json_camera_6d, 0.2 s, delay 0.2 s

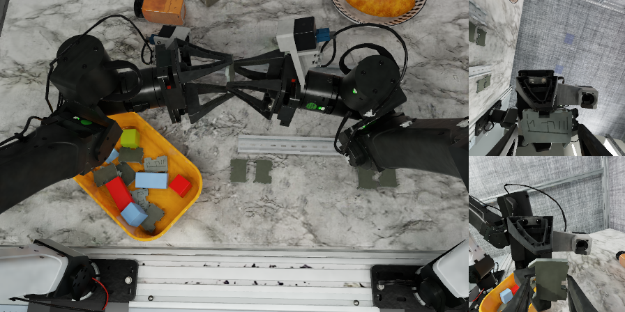R 4 -116 560, -98 -19 -3, 15 -84 52, 36. L -14 -114 553, 99 -16 3, -6 -53 -84, 61. Camera 712, -5 -30 -95
{"right": {"position": [0.004, -0.116, 0.560], "rotation": [0.121, -0.508, -0.853, 0.147, -0.840, 0.522], "gripper": 0.036}, "left": {"position": [-0.014, -0.114, 0.553], "rotation": [-0.156, -0.830, 0.535, -0.060, -0.533, -0.844], "gripper": 0.061}}

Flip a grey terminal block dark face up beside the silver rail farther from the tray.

{"right": {"position": [0.021, -0.113, 0.565], "rotation": [0.113, -0.524, -0.845, 0.135, -0.834, 0.535], "gripper": 0.023}, "left": {"position": [-0.030, -0.106, 0.560], "rotation": [-0.153, -0.837, 0.525, -0.043, -0.525, -0.850], "gripper": 0.062}}
